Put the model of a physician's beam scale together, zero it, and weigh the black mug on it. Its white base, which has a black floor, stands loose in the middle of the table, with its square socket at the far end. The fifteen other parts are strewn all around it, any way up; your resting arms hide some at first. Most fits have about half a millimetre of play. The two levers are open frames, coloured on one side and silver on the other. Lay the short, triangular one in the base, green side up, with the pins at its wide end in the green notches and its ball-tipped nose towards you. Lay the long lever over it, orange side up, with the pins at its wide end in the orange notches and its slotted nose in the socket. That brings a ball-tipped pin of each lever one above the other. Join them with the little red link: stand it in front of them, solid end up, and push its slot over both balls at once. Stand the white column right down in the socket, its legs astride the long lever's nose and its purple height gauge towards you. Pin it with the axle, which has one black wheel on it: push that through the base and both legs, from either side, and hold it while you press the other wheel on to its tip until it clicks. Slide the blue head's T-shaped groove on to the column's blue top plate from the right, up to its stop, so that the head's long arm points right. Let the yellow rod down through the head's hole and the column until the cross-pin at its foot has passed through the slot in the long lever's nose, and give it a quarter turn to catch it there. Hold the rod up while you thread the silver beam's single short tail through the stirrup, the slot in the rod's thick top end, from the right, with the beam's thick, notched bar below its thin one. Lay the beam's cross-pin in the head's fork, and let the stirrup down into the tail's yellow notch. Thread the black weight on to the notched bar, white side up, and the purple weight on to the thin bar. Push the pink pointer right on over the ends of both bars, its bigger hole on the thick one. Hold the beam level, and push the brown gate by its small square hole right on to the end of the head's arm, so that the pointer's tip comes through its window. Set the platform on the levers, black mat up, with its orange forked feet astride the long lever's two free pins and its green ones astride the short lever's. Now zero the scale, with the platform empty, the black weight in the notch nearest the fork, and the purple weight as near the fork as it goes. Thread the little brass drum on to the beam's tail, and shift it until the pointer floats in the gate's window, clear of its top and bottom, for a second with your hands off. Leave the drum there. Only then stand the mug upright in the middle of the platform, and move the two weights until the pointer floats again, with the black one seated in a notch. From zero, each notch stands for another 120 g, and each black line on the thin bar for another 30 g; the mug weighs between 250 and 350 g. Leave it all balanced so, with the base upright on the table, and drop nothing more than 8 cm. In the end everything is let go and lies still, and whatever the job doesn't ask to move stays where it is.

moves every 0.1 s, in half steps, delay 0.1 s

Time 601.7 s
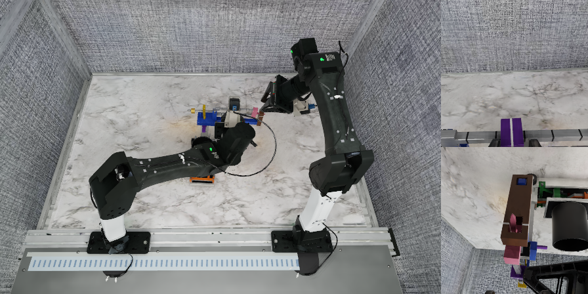C561 R539662380449582524482518403031 L509669381506522597600498495020

hold
hold
L500500500500500500511
L500500500500500500511
L500500500500500500506
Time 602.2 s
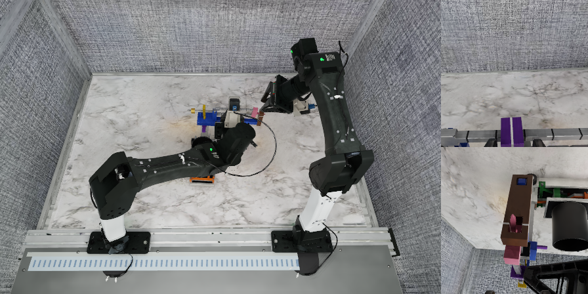C561 R539662380449582524482518403031 L509669381505522597600498495028

hold
hold
hold
hold
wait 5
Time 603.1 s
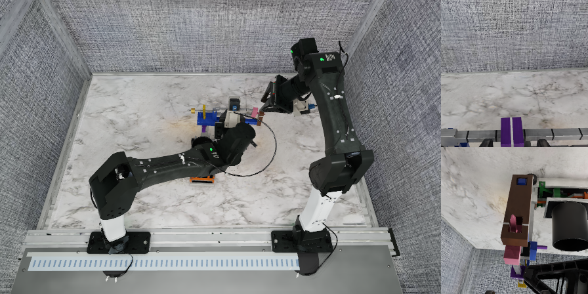C561 R539662380449582524482518403031 L509669381505522597600498495031

hold
hold
hold
hold
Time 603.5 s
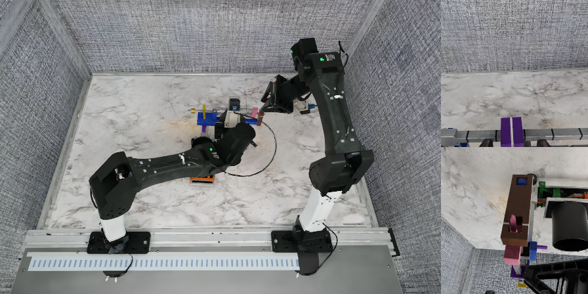C561 R539662380449582524482518403031 L509669381505522597600498495031

hold
hold
R494512506
R489522509
R488524508
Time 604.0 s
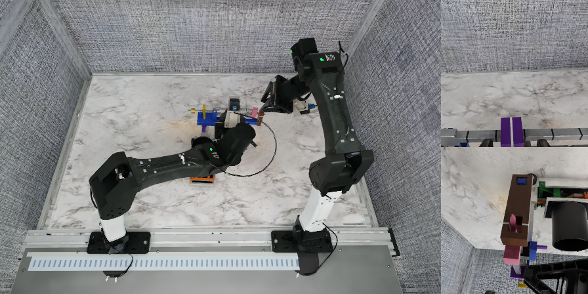C561 R539662380449582524482518403031 L509669381505522597600498495031

R490528507
R492524505
R492522503
R493516500
